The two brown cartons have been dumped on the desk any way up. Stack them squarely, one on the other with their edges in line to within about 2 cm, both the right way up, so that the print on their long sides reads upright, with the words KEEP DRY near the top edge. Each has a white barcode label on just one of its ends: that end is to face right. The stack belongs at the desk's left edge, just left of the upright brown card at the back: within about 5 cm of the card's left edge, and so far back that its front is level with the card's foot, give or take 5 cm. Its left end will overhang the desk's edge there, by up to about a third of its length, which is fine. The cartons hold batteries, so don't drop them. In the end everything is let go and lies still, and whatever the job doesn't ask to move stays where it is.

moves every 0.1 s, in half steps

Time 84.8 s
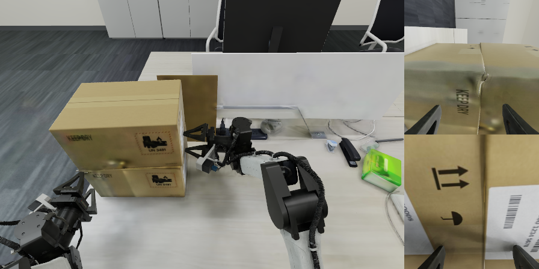C545 R480630375400500509500400502075 L411631339502507600495400507074

R373498459500484500500 L502478500509500507500
R373498457500484500500 L502478498509500507500
R373498457502484500500 L500478498509500507500
R373498455500484500500 L500478500509500507500
R373498455500484500500 L502478500509500507500
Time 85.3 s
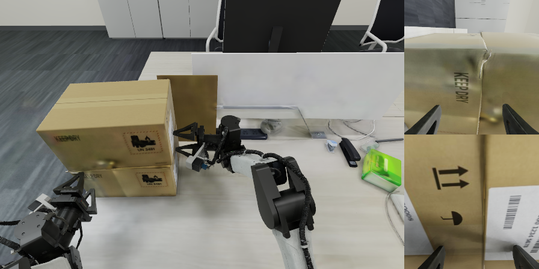C545 R471630376400500506500400502075 L411631339502507600496400507074

R372498453500484498500 L502478500509500507500
R370500451500484498500 L500478500509500507500
R370500449500484498500 L500478500509500507500
R368502448502484500500 L502478500509500507500
R367502446502484500500 L502478500509500507500
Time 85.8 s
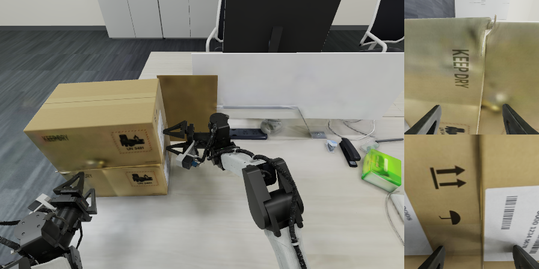C545 R463630377400500503500400503075 L411631339502507600496400507074

R367502446502484500500 L502478500509500509500
R367504444502484498500 L502478500509500507500
R367504442500484498500 L502478498509500507500
R375504441500484498500 L502478498509500507500
R380506438502484498500 L502478500509500507500
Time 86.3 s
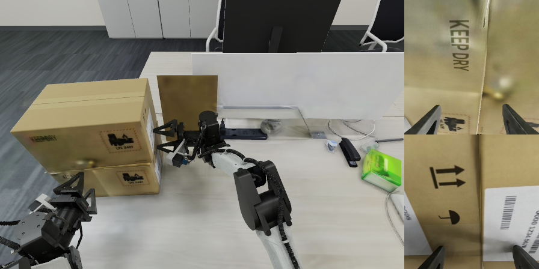C545 R455630378400500500500400503075 L411631339502507600496400507074

R413506457502490500500 L502478500509500507500
R446506475502496500500 L502478500509500507500
R482506488502502500500 L502478498509500507500
R512506500502504498500 L502478498509500507500
R544506498 L502480500509500507500
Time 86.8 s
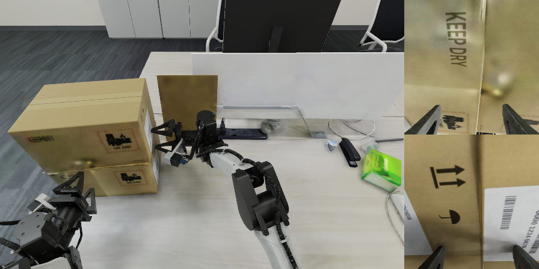C545 R454631378400501499499400504075 L411631339502506600496400506074

R576506496 L502482500507500507500
R566488495506504501500 L502484500507500505500
R548448499519502505500 L502486500507500505500
R520420495525500509500 L502486500507500505500
R502418488525498507500 L502488500507500505500
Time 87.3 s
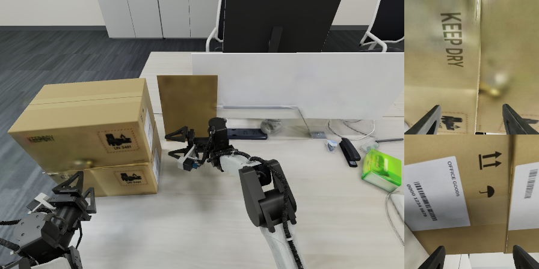C545 R464640380400504503497401512075 L411630339501505600497400505074

R496426484521496507500 L502490500505500505500
R496434484519496505500 L502490500
R496438484519498505500 L502492500
R496440486517498506500 L502492500
R496440486517498506500 L502492500
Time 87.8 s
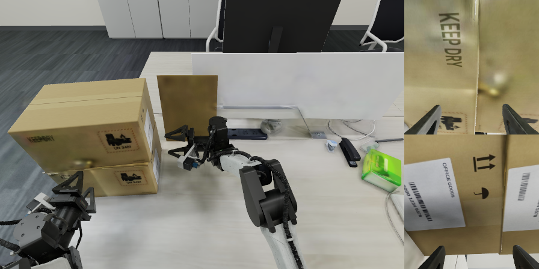C545 R464638380400503502497400510075 L411630339501505600497400505074

R496442486517498504500 L502492500
R496442486517498504500 L502492500
R496442486515498504500 L502492500
R496442486515498504500 L502492500
R496442486515498504500 L500494500
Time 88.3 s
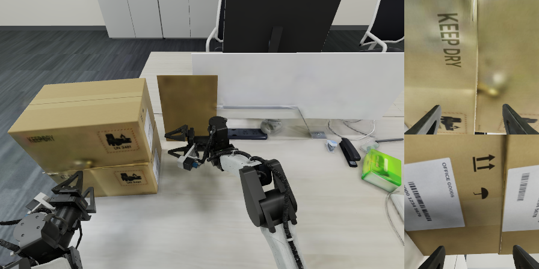C545 R464638380400503502498400509075 L411629338501504600498400504074

R496442486515498504500 L500494500
R496442486515498504500 L500494500
R496448486515498504500 L502496500
R496464488512498502500 L502496500
R497486492508498501500 L502496500
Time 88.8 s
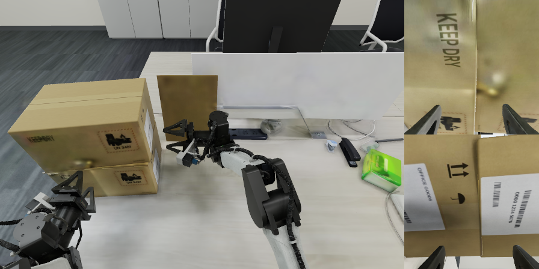C545 R464630379400501502499400504075 L411629338501504600498400504074

R497506496 L502496500
R498510498 L502496500
R498510498 L500496500
R498510498 L500496500
R500510498
R498510498 L502496500
R498510498
R498510498
R498510498
R498510498
R505508495500502500500 L520496513
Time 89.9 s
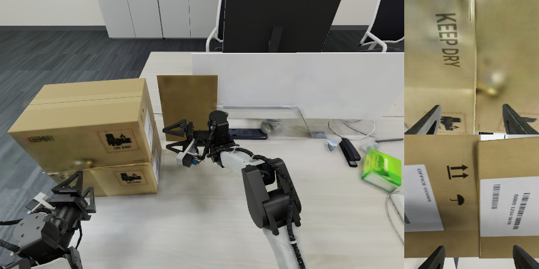C545 R463630378400501501499400503075 L411629338501504600498400504074

R513504494 L538496527
R531490490500506500500 L534498540
R547466487504508501500 L512498543
R568446482508512503500 L490498544
R584438482510516503500 L488494546
